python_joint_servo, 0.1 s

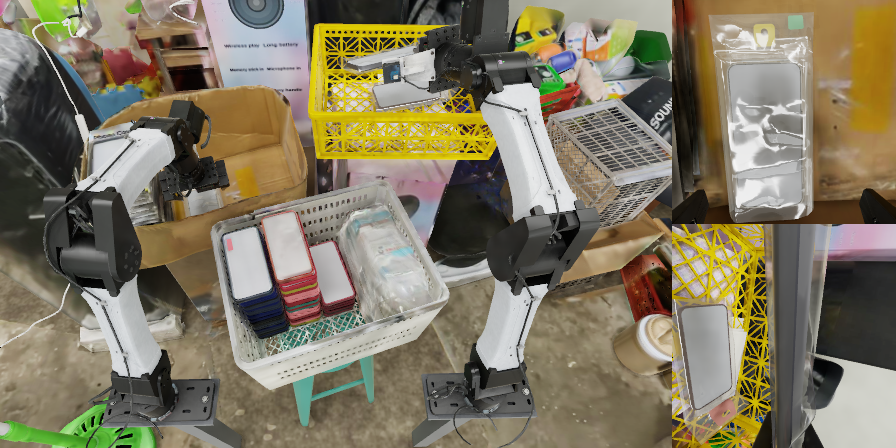R joints 8 109 127 -43 -11 -95, 526 -200 1087, 85 32 -41, 39 14 91, 14. L joints -7 112 96 -60 -5 -23, 432 273 808, 27 6 -96, 28 -96 1, 93. Camera -170 -26 1528, 57 -1 -82, -2 -100 0
right.servo_j([0.148, 1.900, 2.216, -0.756, -0.188, -1.663])
right.gripper.move(0.014)
left.servo_j([-0.120, 1.949, 1.683, -1.043, -0.091, -0.400])
left.gripper.move(0.093)

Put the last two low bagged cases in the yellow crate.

right.servo_j([0.103, 2.076, 2.368, -0.810, -0.150, -1.662])
right.gripper.move(0.000)
left.servo_j([-0.097, 1.954, 1.518, -0.829, -0.128, -0.394])
left.gripper.move(0.095)
